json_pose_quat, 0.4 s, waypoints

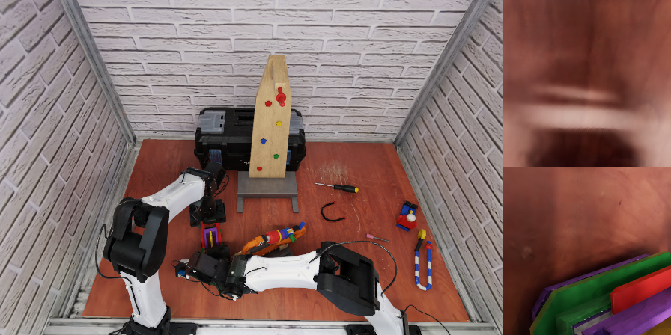R 215 175 47, 64 31 -70, 73 5 68, 0. L 322 195 51, 3 0 -100, 18 -98 0, 62. Camera -116 65 887, 63 -1 -78, 1 -100 1
{"right": {"position": [0.215, 0.175, 0.047], "rotation": [0.158, 0.592, 0.708, 0.352], "gripper": 0.000}, "left": {"position": [0.322, 0.195, 0.051], "rotation": [0.001, -0.996, -0.091, -0.013], "gripper": 0.062}}

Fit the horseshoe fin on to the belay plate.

{"left": {"position": [0.302, 0.194, 0.043], "rotation": [0.005, -0.995, -0.095, -0.003], "gripper": 0.060}}
